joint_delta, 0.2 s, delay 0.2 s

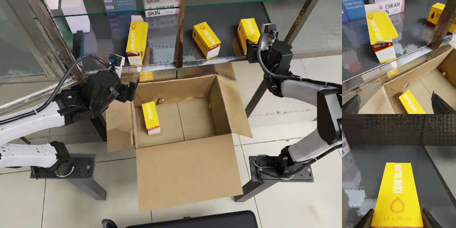R joints 14 88 41 34 5 1, 448 -302 202, 96 15 -22, 16 -99 0, 55. L joints -55 61 43 -14 -29 -18, 254 175 225, 82 -34 -46, -37 -93 3, 85. Camera -257 23 976, 45 -1 -89, 1 -100 1

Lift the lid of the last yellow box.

R529496511487561355497 L500500500500500500501
